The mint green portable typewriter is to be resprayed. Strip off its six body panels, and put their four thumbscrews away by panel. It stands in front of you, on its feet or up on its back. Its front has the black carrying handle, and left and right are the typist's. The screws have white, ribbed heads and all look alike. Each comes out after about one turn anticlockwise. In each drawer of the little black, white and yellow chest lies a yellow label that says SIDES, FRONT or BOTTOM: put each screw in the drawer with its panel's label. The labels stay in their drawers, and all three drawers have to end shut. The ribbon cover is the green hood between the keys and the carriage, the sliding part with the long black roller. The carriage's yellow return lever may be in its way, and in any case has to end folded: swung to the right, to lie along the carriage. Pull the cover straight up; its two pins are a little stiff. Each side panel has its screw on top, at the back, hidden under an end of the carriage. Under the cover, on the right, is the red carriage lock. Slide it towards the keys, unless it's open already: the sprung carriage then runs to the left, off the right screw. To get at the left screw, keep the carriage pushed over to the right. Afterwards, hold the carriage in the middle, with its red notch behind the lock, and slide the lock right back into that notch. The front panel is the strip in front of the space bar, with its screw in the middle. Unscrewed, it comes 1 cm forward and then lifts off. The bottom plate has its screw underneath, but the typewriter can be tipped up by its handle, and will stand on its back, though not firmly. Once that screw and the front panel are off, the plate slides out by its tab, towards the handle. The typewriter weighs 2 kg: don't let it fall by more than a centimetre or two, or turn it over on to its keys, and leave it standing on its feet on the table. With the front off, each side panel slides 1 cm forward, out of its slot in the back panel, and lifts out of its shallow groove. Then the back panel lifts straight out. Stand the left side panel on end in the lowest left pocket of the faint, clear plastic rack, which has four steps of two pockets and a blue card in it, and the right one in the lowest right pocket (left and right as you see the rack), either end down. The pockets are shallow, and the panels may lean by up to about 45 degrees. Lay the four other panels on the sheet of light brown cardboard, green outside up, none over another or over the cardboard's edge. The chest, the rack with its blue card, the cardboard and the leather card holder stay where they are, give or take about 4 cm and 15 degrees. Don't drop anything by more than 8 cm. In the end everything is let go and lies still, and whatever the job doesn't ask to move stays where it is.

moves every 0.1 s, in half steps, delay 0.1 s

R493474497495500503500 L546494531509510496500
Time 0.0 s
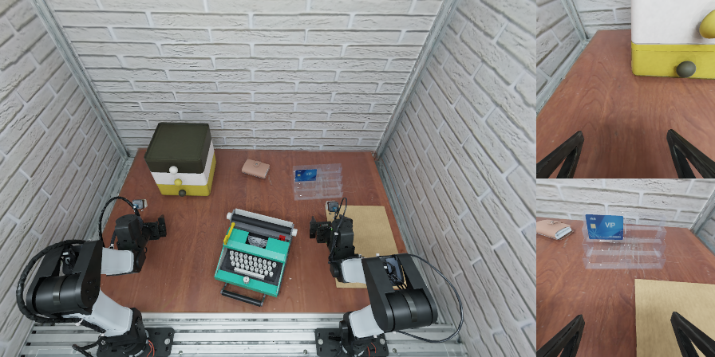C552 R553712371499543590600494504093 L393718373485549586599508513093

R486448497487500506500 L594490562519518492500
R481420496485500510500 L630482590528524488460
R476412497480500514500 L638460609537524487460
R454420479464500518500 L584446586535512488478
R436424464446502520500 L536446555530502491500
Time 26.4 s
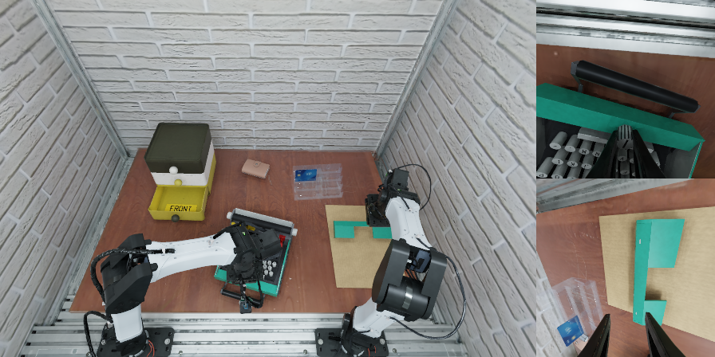C552 R588702367505592540499540408036 L484716316500600500400500491018

L499500498498372501490
L499500498498352501490
L499498498498342501490
L499498498498336501490
L499498498498334501490
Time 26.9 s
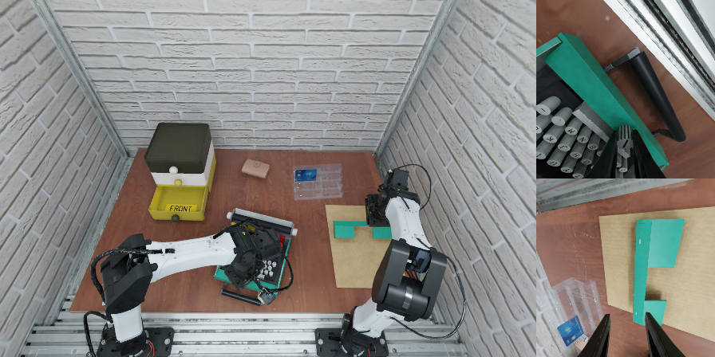C552 R588702367505592540499540408036 L484716316500600500432500427018

L499498498498332501490
L499498498498332501490
L499498498498332501490
L499498498498332501490
L499498498498332501490
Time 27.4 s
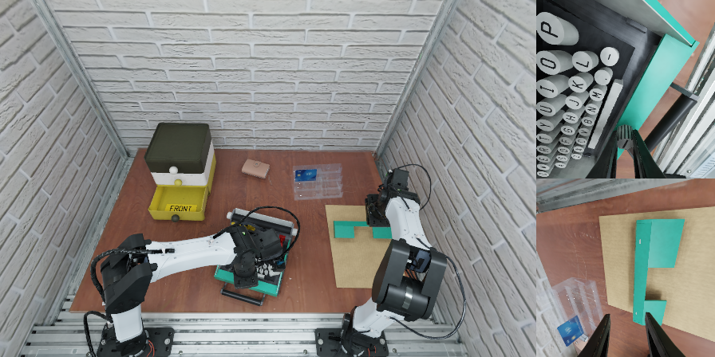C552 R588702367505592540499540408036 L484716316501600500523500403018

L499498498498332501490
L498498497498332501490
L498498497498332501490
L498498497498332501490
L498498497498332501490
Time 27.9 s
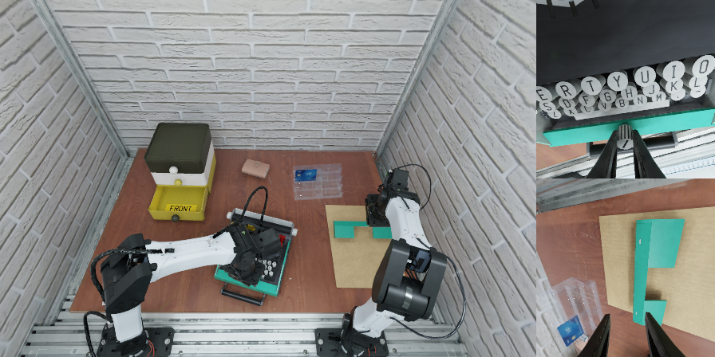C552 R588702367505592540499540408036 L484716316501600500594500465018

L498498497498332501490
L499500496498378501490
L499500496498424501490
L499500496500460500490
L501500497500478500490
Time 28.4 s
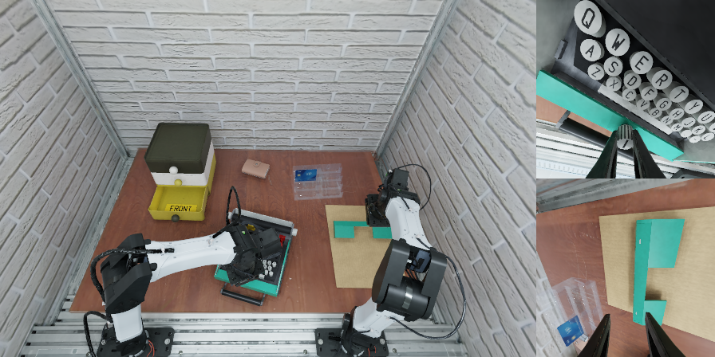C552 R588702367505592540499540408036 L484716316500600500592500539018

L499500496500488500518
L499500496500492500518
L499500498500496500514
hold
L497500502
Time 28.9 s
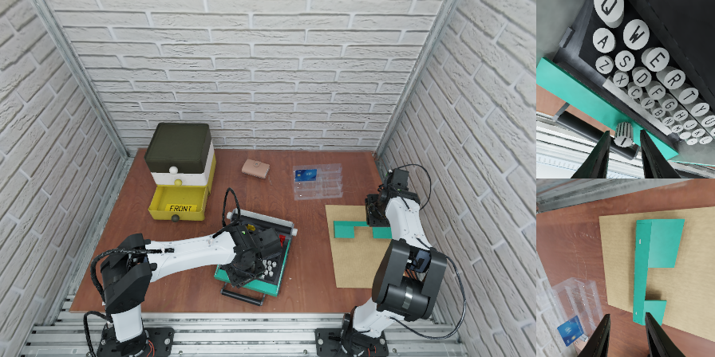C552 R588702367505592540499540408036 L484716315501600498589500546034

hold
L497500502503548501500
L495500503503592501500
L495500503504630502500
L497500502506650501500
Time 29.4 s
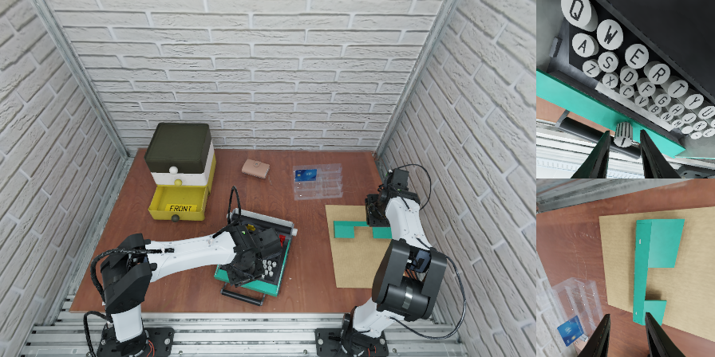C552 R588702367505592540499540408036 L484716315501600498596499527034

L497500502506660501500
L496500505506664501500
L496500505506668501500
L495500503503668501500
L497500502503670501500
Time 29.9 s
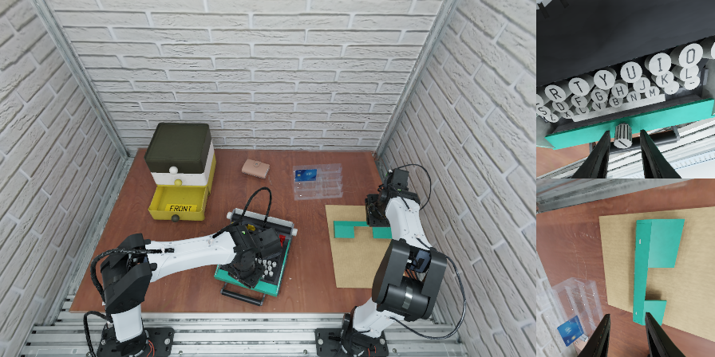C552 R588702367505592540499540408036 L484716316501600498580498440034

L497500502503670501500
L499500503504670499500
L499500503504670499500
L499500503504670499500
L501500502502670499500
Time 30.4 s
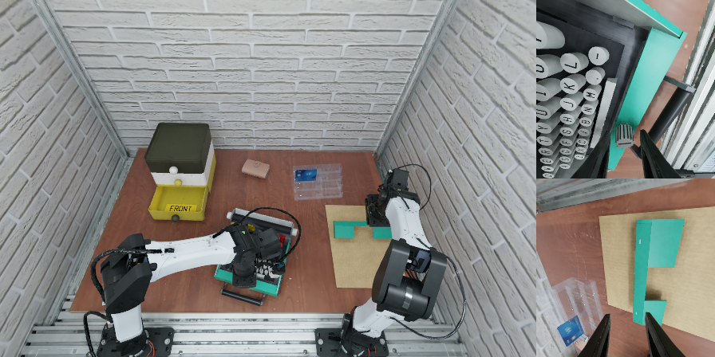C552 R588702367505592540499540408036 L484716316500600499494499400034

L501500502502670499500
L502500499502670499500
L502500499502624499500
L502500499500580500500
L502500499499544498500
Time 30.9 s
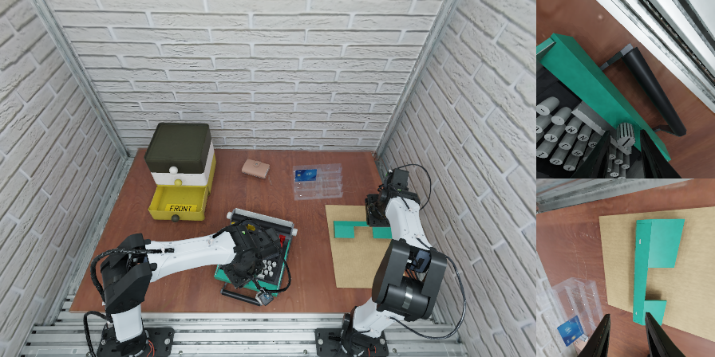C552 R588702367505592540499540408036 L484716316499600500419499441035

L502500499499524498500
L502500499499514498500
L503500498499510498500
L502500499499506498500
hold
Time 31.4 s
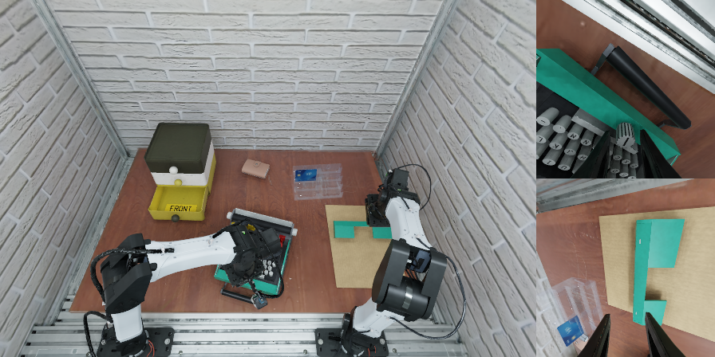C552 R588702367505592540499540408036 L484716316499600500412499453035

hold
hold
L503500498499498498474
L503500498499498498474
L503500498499498498486
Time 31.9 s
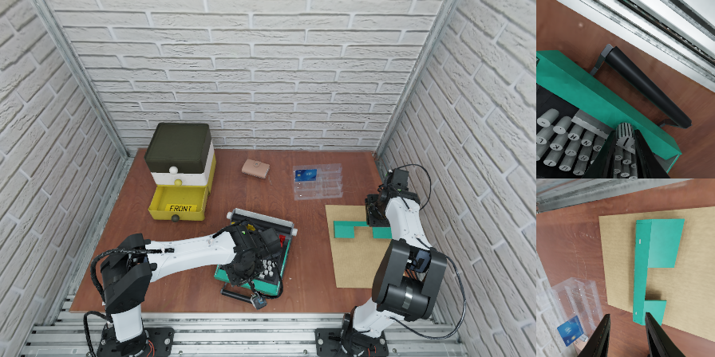C552 R588702367505592540499540408036 L484716316499600500411499455021

L502500499499498498491
L502500499499498498491
L502500499499498498491
L503500498499454498490
L503500498499408498490
L502498499499372498490
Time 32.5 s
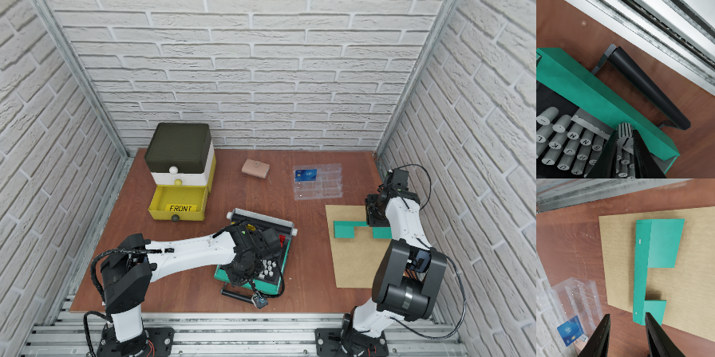C552 R588702367505592540499540408036 L484716316499600500415499447019

L502498499499350498490
L502498499499338498490
L503498501499334498490
L501498502500334500490
L502498503500332500490
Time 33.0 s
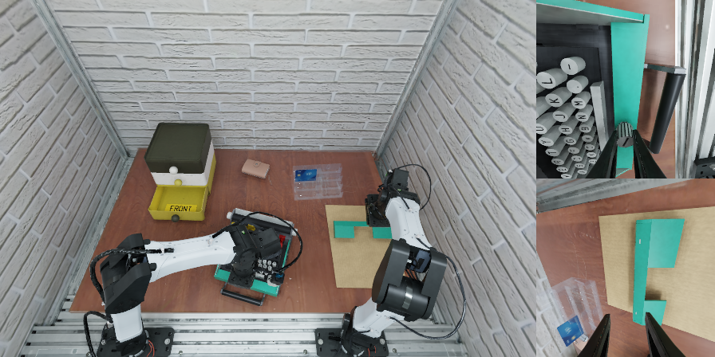C552 R588702367505592540499540408036 L483716316500600499485499401019

L502498503500332500490
L501498504500332500490
L501498504501334502490
L499498506501334502490
L499498506499332503490
